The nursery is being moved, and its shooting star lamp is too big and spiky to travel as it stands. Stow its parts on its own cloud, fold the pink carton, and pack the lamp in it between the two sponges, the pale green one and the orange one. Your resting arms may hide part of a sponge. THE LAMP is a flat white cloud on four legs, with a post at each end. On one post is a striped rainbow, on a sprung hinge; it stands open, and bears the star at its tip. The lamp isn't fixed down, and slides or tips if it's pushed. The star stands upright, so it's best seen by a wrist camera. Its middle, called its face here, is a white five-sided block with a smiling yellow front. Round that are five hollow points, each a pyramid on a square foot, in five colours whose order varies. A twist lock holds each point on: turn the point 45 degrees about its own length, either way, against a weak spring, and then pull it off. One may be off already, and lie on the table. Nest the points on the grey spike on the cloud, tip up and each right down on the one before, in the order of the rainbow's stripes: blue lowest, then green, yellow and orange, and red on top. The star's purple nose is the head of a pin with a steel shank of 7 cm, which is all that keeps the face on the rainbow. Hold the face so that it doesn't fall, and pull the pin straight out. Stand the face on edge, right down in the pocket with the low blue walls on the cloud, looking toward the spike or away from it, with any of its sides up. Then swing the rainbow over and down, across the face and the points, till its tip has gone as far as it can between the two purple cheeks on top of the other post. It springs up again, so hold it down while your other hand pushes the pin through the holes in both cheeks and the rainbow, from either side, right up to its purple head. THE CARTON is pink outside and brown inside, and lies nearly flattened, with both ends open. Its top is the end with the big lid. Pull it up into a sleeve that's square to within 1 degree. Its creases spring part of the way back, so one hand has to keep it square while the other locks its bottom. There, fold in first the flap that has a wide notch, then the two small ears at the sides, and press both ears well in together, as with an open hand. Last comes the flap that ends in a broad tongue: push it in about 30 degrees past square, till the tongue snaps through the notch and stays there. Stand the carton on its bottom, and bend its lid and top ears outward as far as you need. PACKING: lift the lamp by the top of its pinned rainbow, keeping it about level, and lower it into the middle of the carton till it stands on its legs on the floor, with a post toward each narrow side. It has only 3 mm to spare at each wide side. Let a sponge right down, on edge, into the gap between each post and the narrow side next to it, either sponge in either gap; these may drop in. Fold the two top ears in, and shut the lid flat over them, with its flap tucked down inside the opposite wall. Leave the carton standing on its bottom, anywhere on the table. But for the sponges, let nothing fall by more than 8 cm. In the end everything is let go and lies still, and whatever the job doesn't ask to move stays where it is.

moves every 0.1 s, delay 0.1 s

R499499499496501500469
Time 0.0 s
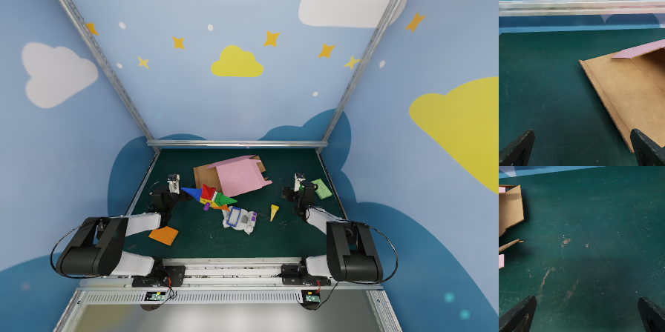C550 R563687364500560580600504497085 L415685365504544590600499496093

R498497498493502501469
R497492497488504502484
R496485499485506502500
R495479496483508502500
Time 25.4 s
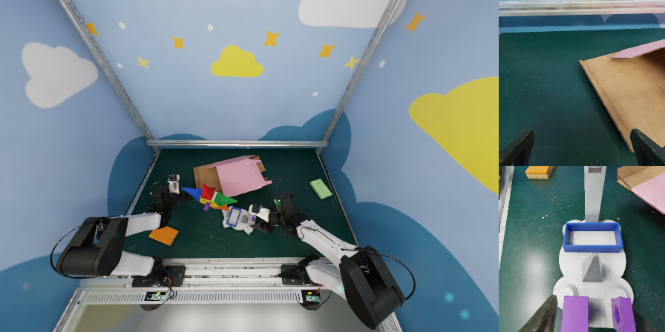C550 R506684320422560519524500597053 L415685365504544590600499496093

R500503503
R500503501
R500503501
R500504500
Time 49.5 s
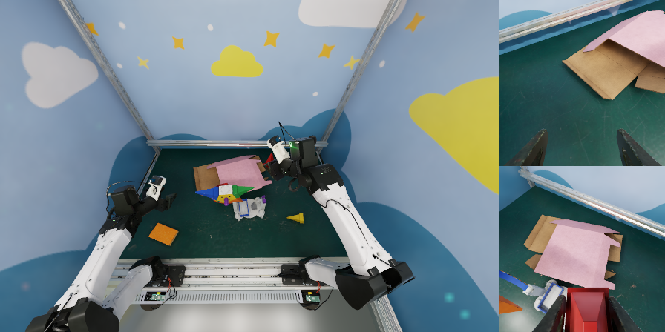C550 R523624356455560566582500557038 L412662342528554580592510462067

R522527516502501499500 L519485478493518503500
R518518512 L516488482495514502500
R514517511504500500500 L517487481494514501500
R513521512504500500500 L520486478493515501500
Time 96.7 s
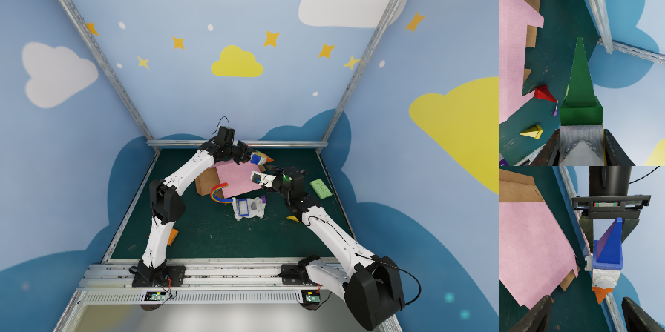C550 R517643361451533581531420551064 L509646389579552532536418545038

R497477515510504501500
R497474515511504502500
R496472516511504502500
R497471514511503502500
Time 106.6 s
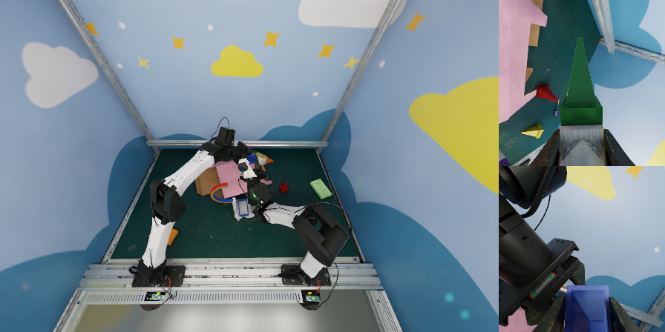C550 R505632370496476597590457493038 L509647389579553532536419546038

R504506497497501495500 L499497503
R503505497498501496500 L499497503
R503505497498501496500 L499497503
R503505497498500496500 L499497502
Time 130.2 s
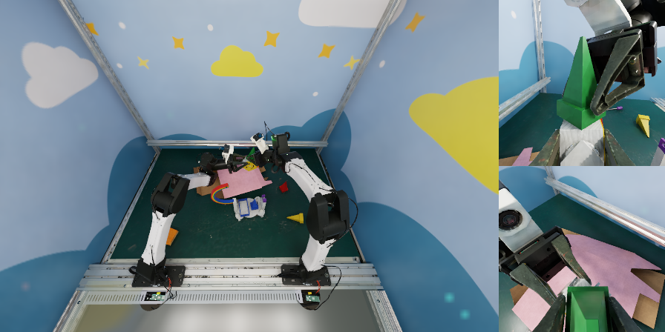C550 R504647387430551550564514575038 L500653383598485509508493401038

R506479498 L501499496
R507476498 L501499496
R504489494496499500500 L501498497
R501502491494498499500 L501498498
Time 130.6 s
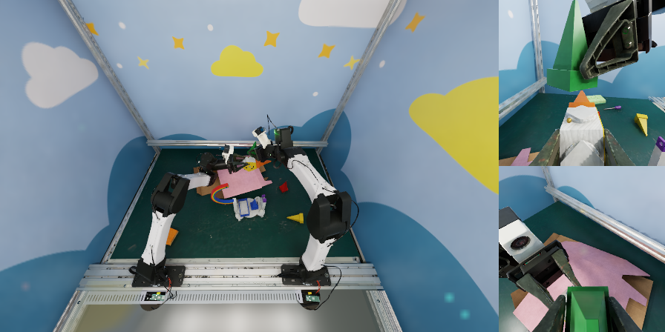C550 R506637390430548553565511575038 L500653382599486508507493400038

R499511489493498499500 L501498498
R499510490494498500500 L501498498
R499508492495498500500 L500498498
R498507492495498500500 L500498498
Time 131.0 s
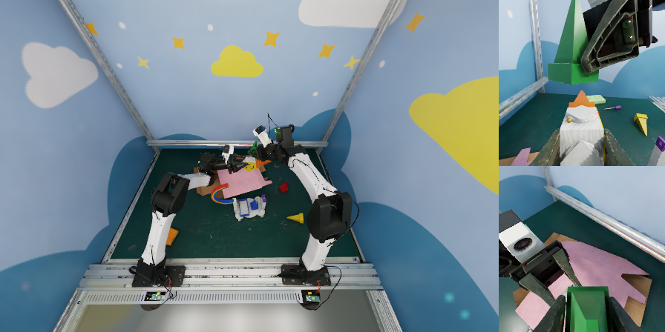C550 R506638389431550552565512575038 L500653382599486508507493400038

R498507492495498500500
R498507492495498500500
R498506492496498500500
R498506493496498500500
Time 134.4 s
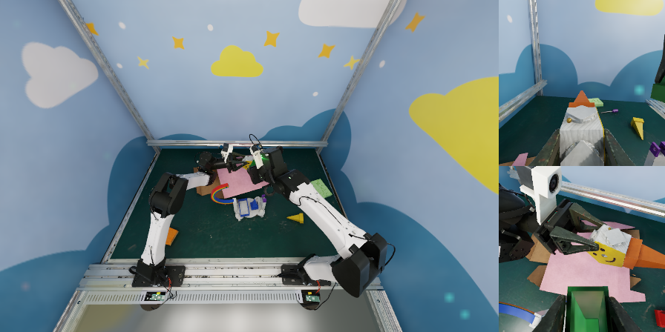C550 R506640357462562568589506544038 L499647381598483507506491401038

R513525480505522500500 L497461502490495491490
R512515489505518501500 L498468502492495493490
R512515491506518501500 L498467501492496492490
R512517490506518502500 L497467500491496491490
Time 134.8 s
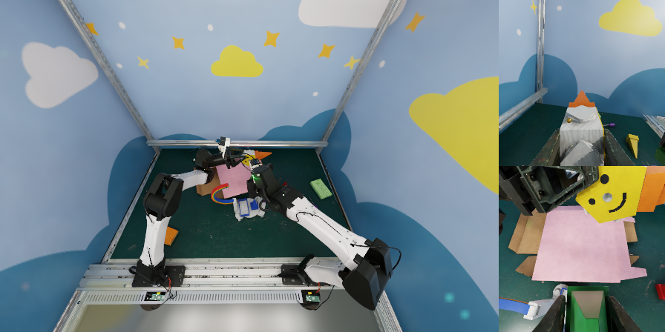C550 R507649351474563573595502532038 L498636381597478512508484402038

R512527484506518501500 L496464499490496490490
R510519487505514501500 L497471500492496492490
R511515492506514502500 L496468499492497491490
R510510496507513503500 L496470499492497491490
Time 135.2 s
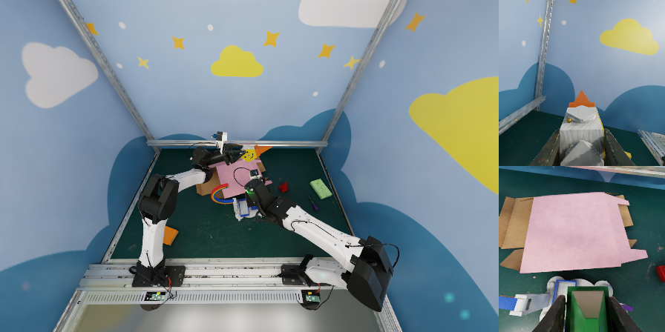C550 R507659345482564575597499524038 L497626379595472515509477403038

R510514495506512502500 L496472499492498491490
R508513494505511502500 L496475499493498491490
R508509496505510502500 L497479500494498492490
R508509499504508502500 L498487501495498494490
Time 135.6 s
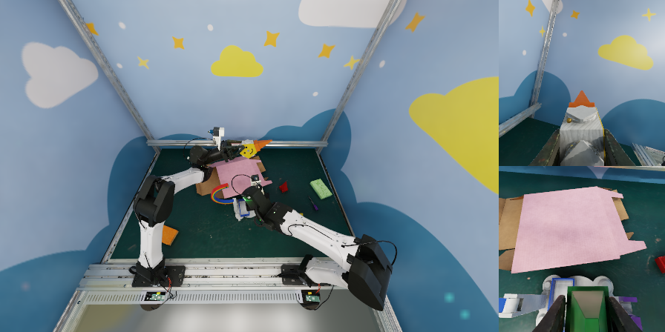C550 R508664343487562577598499518038 L496618378593467517507471405038

R509511500504507501500 L499493503496498496490
R508512500503506500500 L500497503497498497490
R507512500503505500500 L500498504498498498490
R506512500503505500500 L500498503498498498490
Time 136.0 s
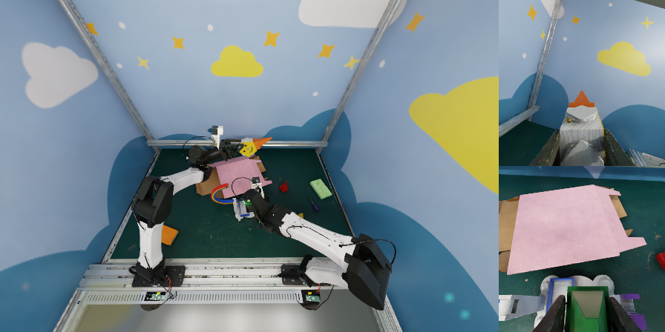C550 R508667343488561578599500515038 L496617378592466518507468405038

R507513500503505500500 L500498503499498498490
R507511500503505500500 L500498503499498498490
R507508500502504500500 L500498504499498498490
R506505500502504500500 L500498503499498498490
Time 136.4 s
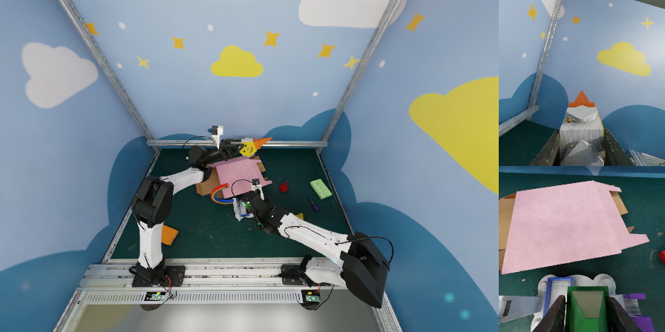C550 R508669343488561578599500515038 L496617378592466518507468405038

R506504500502504500500 L500498503499498498490
R507504499502504500500 L500498504499498498490
R507504499502504499500 L500498504499498498490
R507504499502504499500 L500498504499498498490
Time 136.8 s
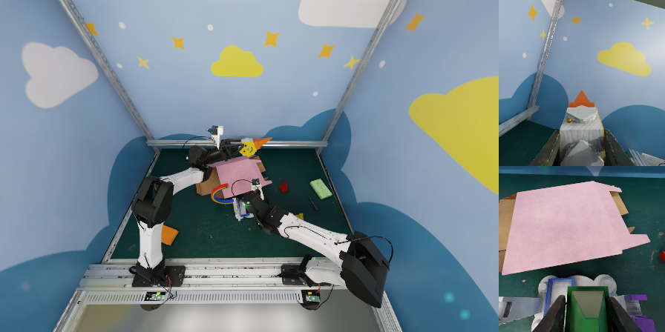C550 R508669343488561579599501515038 L496617378592466518507468405038

R507504499502504499500 L500498503499498498490
R507504499502504499500 L500498503499498498490
R507504499502504499500 L500498503
R507504499502504499500 L500498503
R507504499502503499500 L500499502
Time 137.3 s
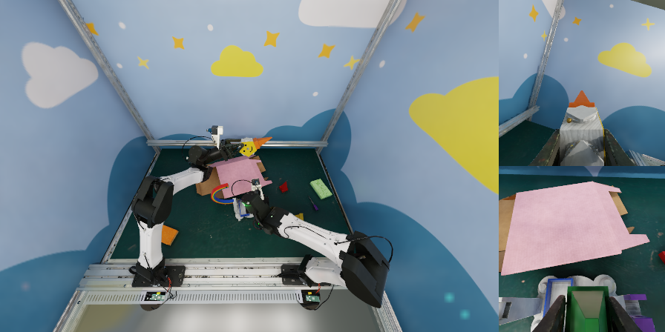C550 R509669343489560579599500514038 L496617378592465519507468406038

R505502500 L501498502
R503499500 L501499502
R501498500 L501498502
R501498500 L501499502
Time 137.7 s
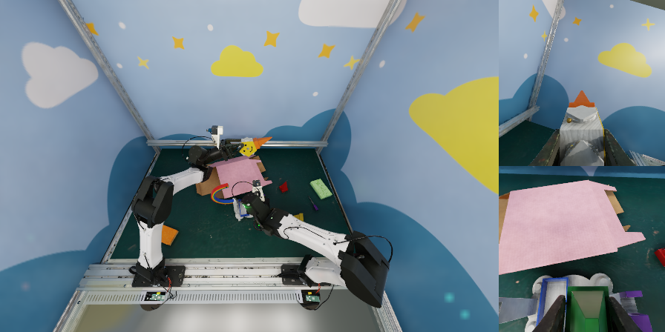C550 R510670343491559580599499512038 L496617378592465519507468406038

L500499502
L500499502
L500499502
L500499502
L500499502
L500499502
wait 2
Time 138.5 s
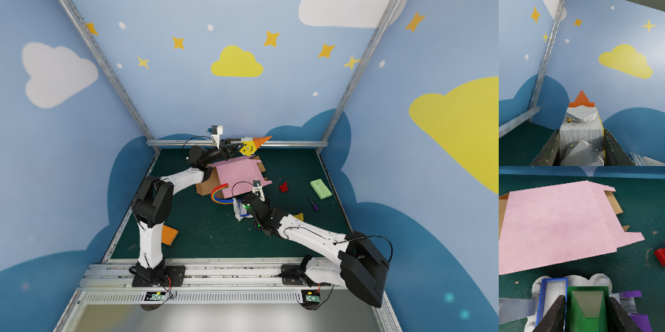C550 R510670343491559580599499512038 L496617378591465520508467406038

hold
hold
R500508500
R500517500500498501500
R499526501
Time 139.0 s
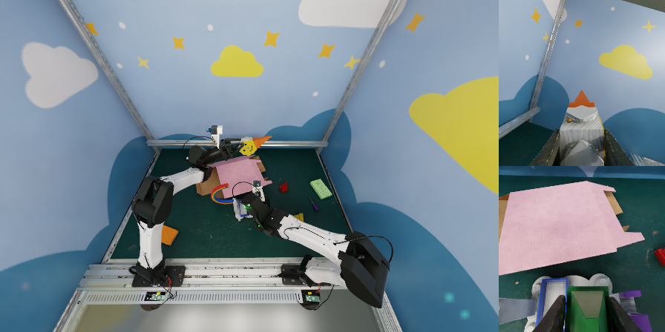C550 R511673342491559580599499512038 L496616378591464520508467406038

R497529502500496500500
R493529504500495501500
R493530504500494500500
R492525504500495501500
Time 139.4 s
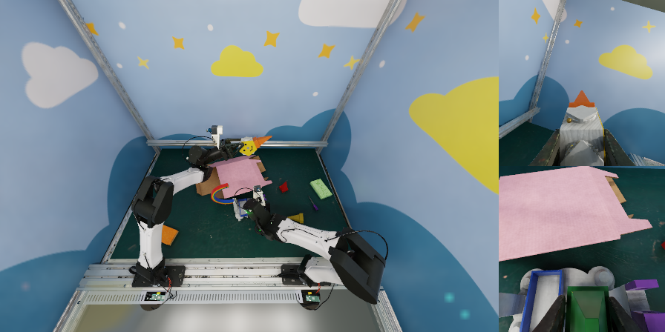C550 R511682342490559580599499514038 L496616378591464520508467406038

R493521504500495501500
R493517504500496501500
R495516503499497501500
R495513502499497500500
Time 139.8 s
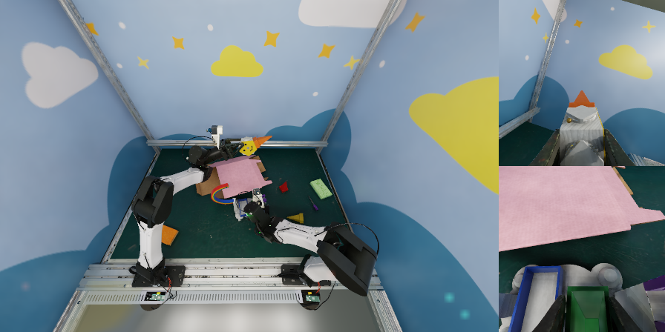C550 R510686342488558581599500515038 L496616378591464520508467406038

R496509502498497500500
R497507501498497499500
R497507501498497499500
R498507501498497499514
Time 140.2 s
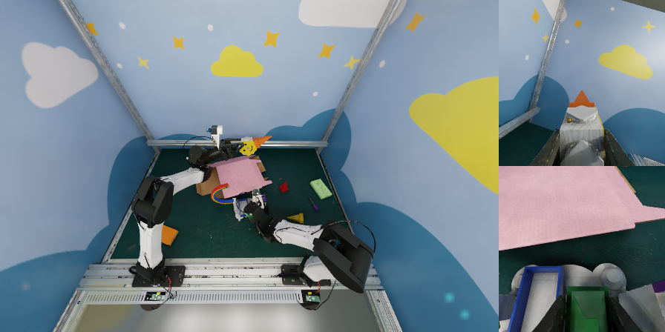C550 R510687342487557581599501515038 L496616378591464520508467406038

R498507501498497499506
R498508500497497498500
R500509500497498497500
R499509499497498497500
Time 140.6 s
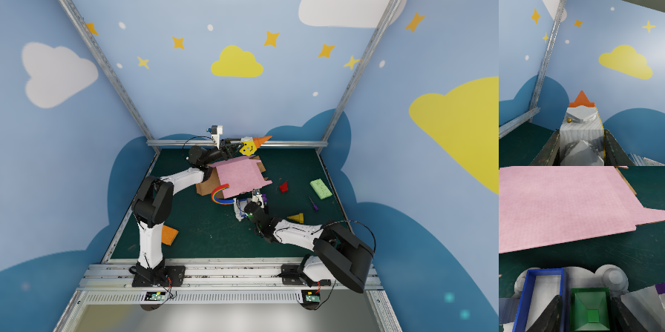C550 R510686343487557581599502515044 L496616378591464520508467406038

R499509499497498497500
R499509499497498497500
R500509500497498498500
R500509500497498497500
R500503493499496499500
R500496486500494501500
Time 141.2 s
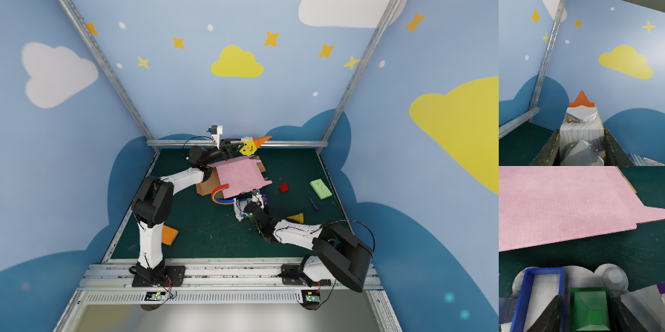C550 R510687343487557581599501515044 L496616378591464520508467406038

R502487475503492505500
R501477469506490508500
R502477467505489507518
R505482469502488504518
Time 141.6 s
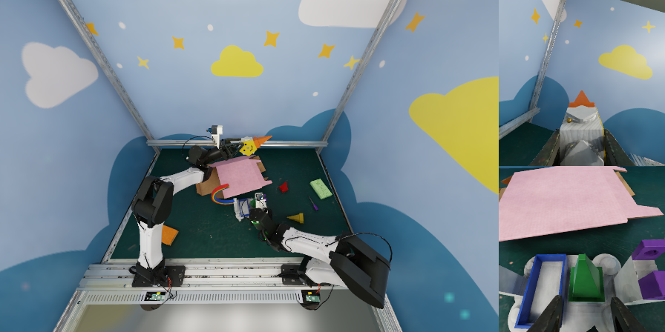C550 R512681334478551583597507522052 L496616378591464520508468406038

R511494471495488495510
R517506469489486487500
R522515467484484481500
R525518465482483477500
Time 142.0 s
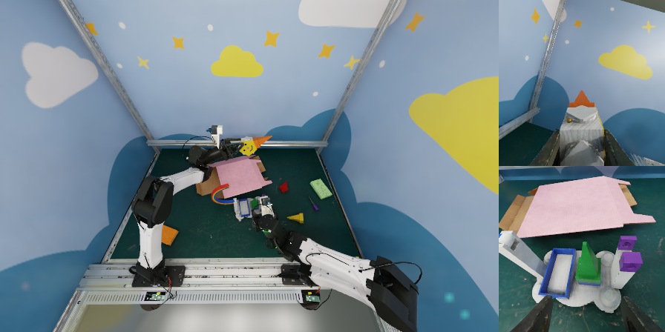C550 R516677326470553579595506532061 L496616378591464520508468406038

R526515465481483476500
R526511466481482476500
R527510467480482477500
R529511468480481477500
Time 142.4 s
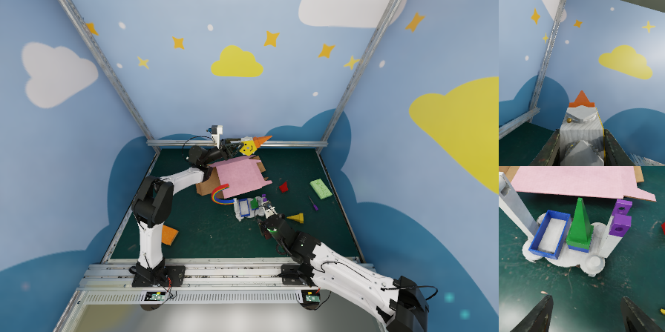C550 R525679318474571565589491545061 L496616378591464520508468406038

R528511469479481477500
R528509470479480478500
R527507473480480479500
R527505475480479480500
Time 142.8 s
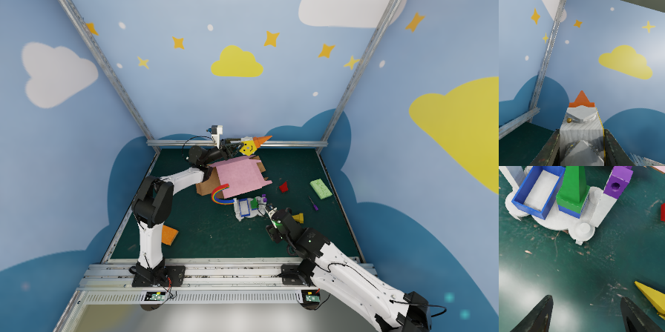C550 R534680314483584551580482557061 L496616378591464520508468406038

R526506479479479479500
R526505482479479480500
R526504486479479481500
R526503489479479482500
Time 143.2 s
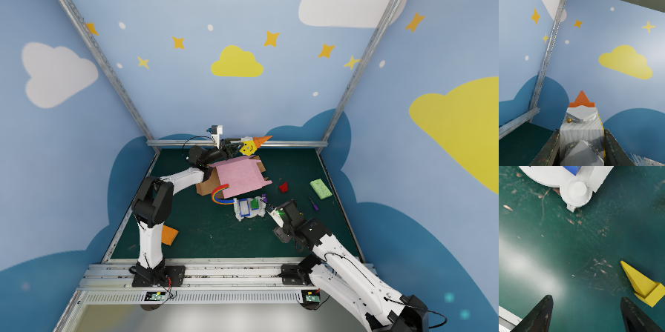C550 R542681313494593536568477569061 L496616378591464520508468406038

R526501493479479482500
R526500496479479482500
R527500500480479482500
R529499502480480482500
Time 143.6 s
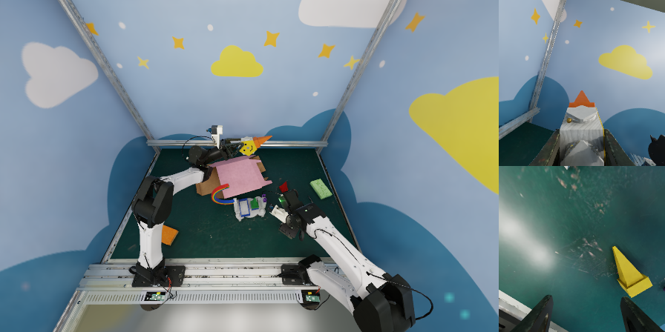C550 R551683316510598518551480584061 L496616378591464520508468406038

R530498506480480482500
R531498508480481481500
R530498508480482482500
R528498506481484483500
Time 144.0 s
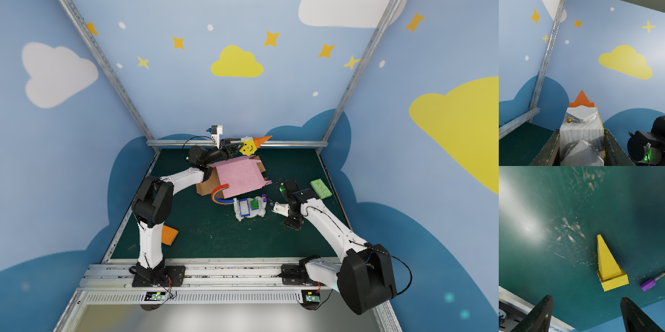C550 R557683322523597508536483592061 L496616378591464520508468406038

R525497503482486485500
R518496496486490490500
R516496494487491492500
R515496493487493492500
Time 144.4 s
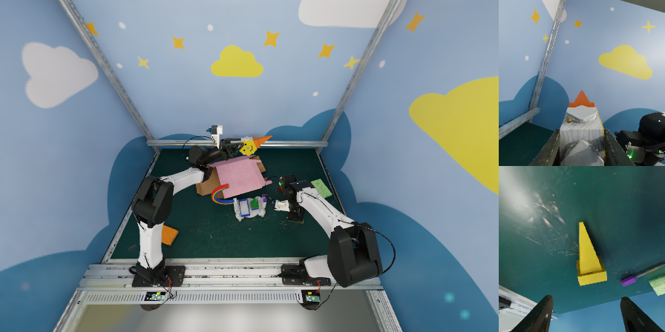C550 R562684327533594505525486596061 L496616378591464520508468406038

R514497495486493492500
R513498494486494493500
R513497493487495494500
R513497492487495494500
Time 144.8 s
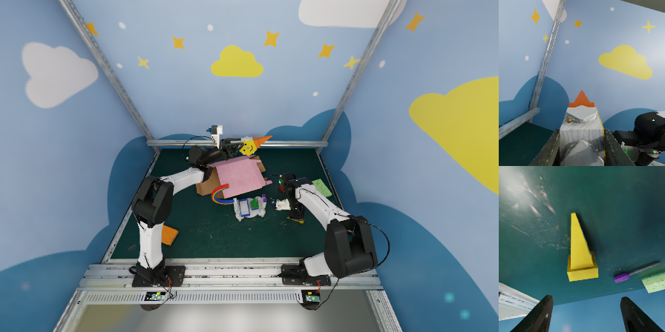C550 R564684329539592502520489597061 L496616378591464520508468406038

R512497492487495494500
R510497491487496494500
R508497489488497496500
R507497487489498497500
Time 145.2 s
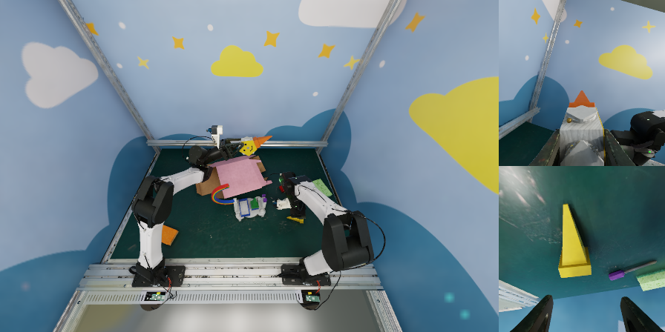C550 R566684331542591501517491598061 L496616378591464520508468406038

R506497486490498498500
R506497485490499498500
R505497485490499498500
R505497485490499498500
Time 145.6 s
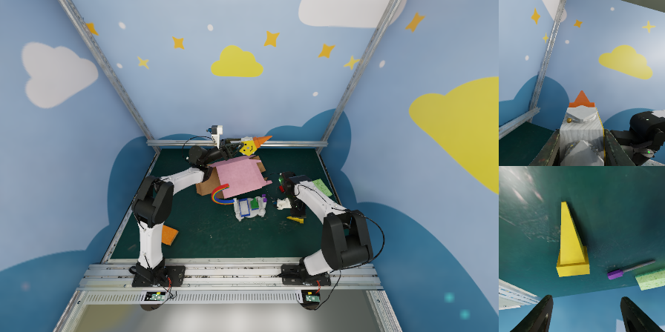C550 R566684331543590501516491598061 L496616378591464520508468406038

R505497485490499498500
R505497485490499498500
R505497485490499498500
R505497485490499498500
R504498487491499499500
R503498489492500499500
R502499491494500499500
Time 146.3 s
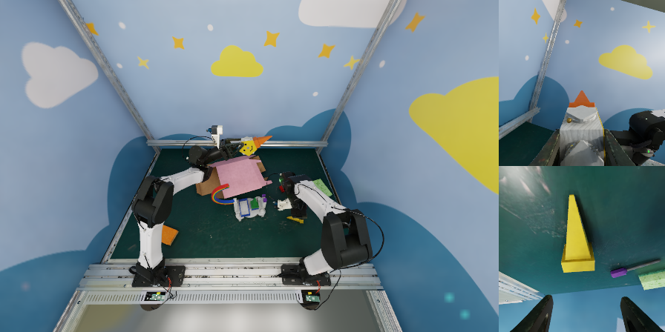C550 R567683329544590497515496599061 L496616378591464520508468406038

R501499492495500500500
R501500493496500500500
R501500493496500500500
R501500494497500500500
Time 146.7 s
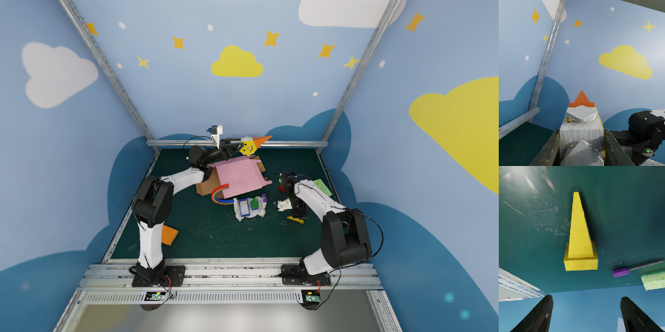C550 R567683329544590496515497599061 L496616378591464520508468406038

R501500494497500500500
R501500494497500500500
R501500494497500500500
R501500494497500500500
R501500494497500500500
R500500495
R500500496
R500500497
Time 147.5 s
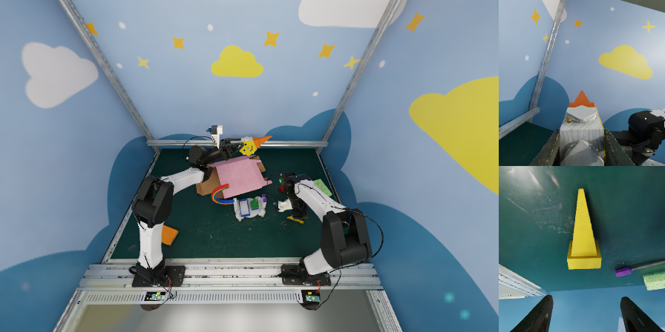C550 R568683328545589495515498599061 L496616378591464520508468406038

R500500498
R500500498
R499506498
R499511498
R499521498499499501500
R499529498
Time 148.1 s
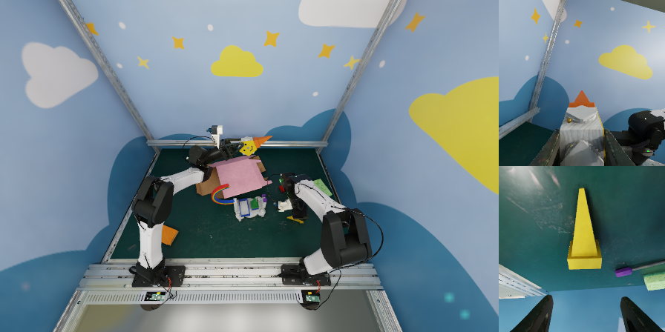C550 R568686328545589494515499599061 L496616378591464520508468406038

R499526498
R499523501500499502500
R498520502
R498520501
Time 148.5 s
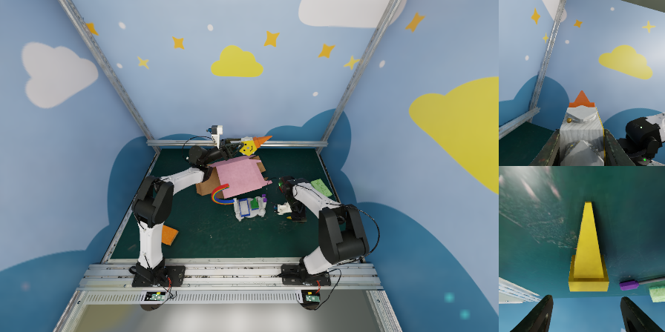C550 R568691328545589494514500599061 L496616378591464520508468406038

R498519499
R498515499
R498513499
R498513498
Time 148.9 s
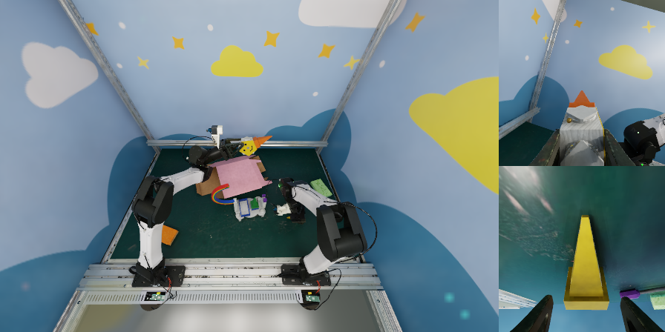C550 R568694328544589495513499599061 L496616378591464520508468406038

R498515497
R498516496
R498513497
R498510497
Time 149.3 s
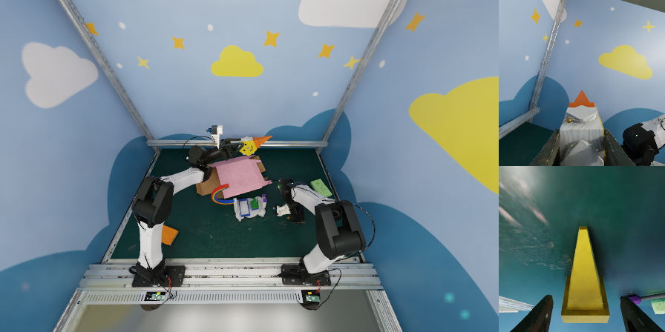C550 R568697328544589495513499599061 L496616378591464520508468406038

R498507497
R498507496
R498507495
R498507495
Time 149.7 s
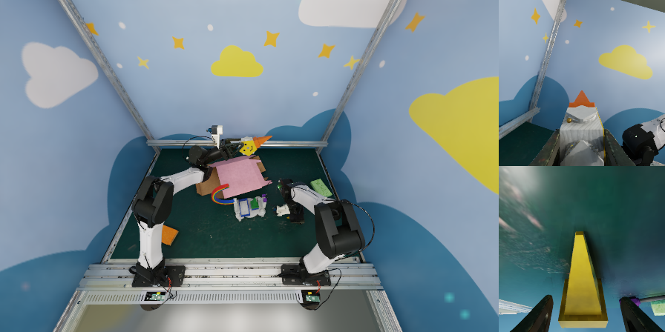C550 R568697329544590495513499599061 L496616378591464520508468406038

R498506495
R498506495
R498505496
R498505497
R498505497
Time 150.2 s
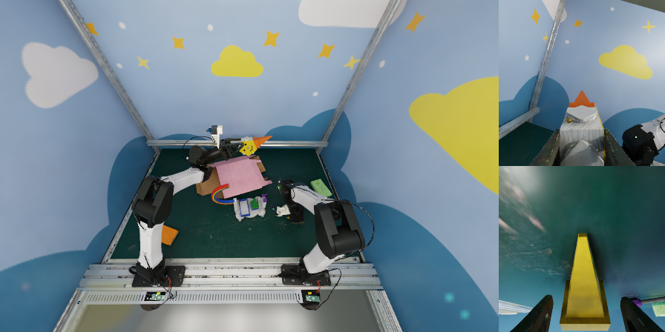C550 R568698328544590495513499599061 L496616378591464520508468406038

R498504497
R498503498
R499503498
R499503498
R498502498
R499502497
R499502497
R499502497
R499502498
R498502498
R499502498
R499502498
R499502498
R499501499
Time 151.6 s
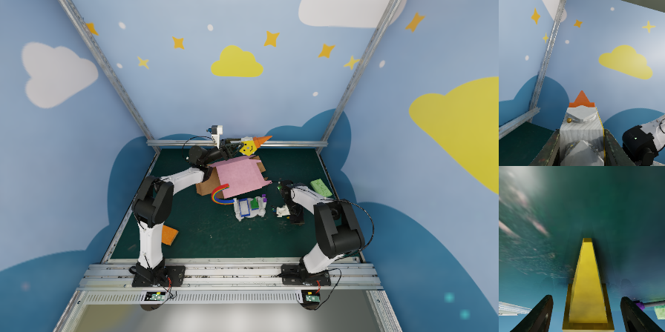C550 R568699328544590494514500599060 L496616378591464520508468406038

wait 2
R499501499499500501494
R499501499499500501494
R499501499499500501488
R499501500500500501488
R500501500500500501488
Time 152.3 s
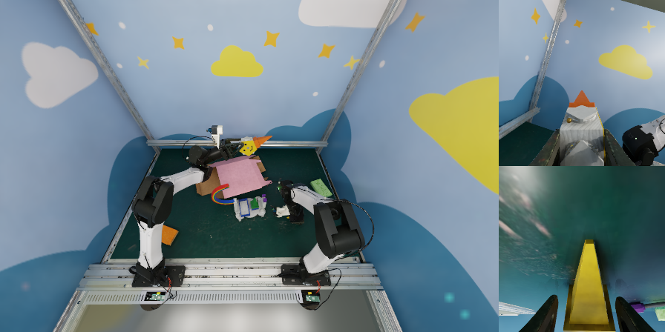C550 R568699328543590494513500599046 L496616378591464520508468406038

R500501500500500500488
R500500500500500500488
R500500499500500500488
R500500500500500500494
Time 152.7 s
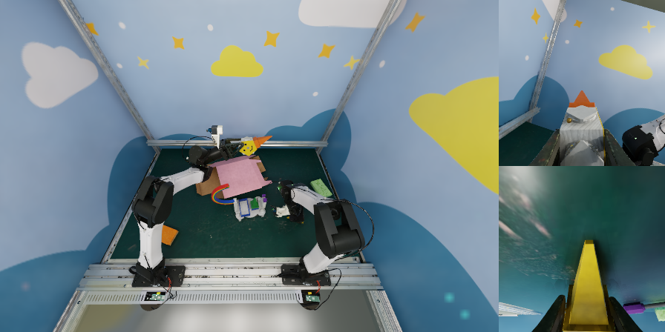C550 R568699328543590494513500599038 L496616378591464520508468406038

R500500499500500500494
R500500499500500500494
R500500499500500500504
R500500499
R500500500
R500492499
R500482500
R500472500
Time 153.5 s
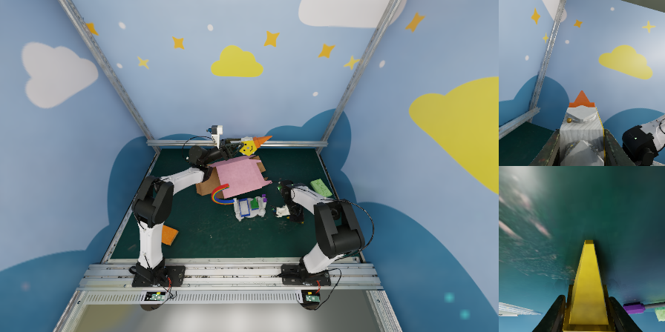C550 R568698327543590493513502599038 L496616378591464520508468406038

R499463502502500502500
R497461503506502505500
R497465501507504507500
R495471500510507512500
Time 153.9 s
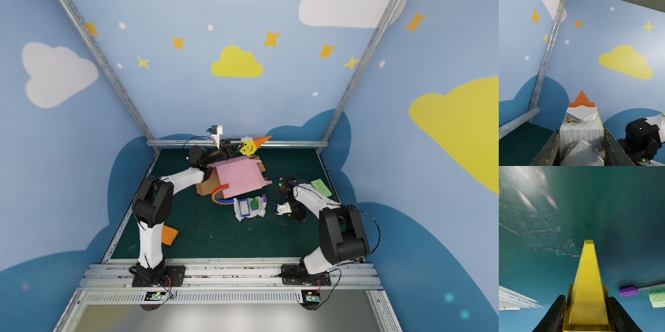C550 R567689328540591496515497599038 L496616378591464520508468406038

R493475501513510515500
R492479503514510515500
R490483504513508514500
R490488504512508513500
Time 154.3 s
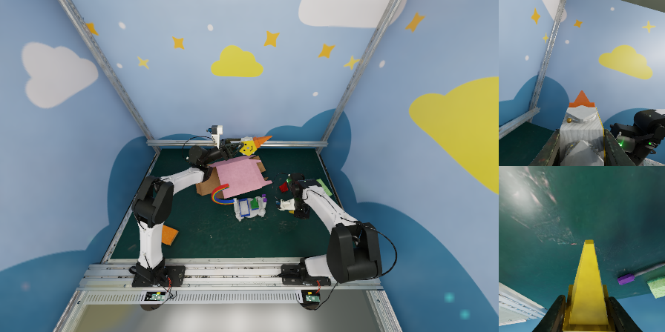C550 R566682328527596505524488596038 L496616378591464520508468406038

R490491504511508512500
R488487505514510515500
R485482508517511517500
R481477510520513519500
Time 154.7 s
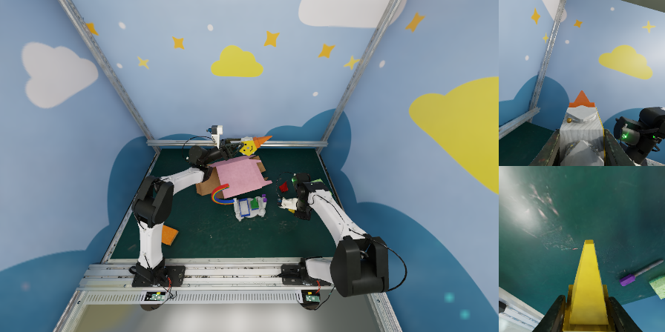C550 R565680327517598511532484593038 L496616378591464520508468406038

R479474512521513520500
R476472513521514521500
R475470514521514522500
R473468515521514522500
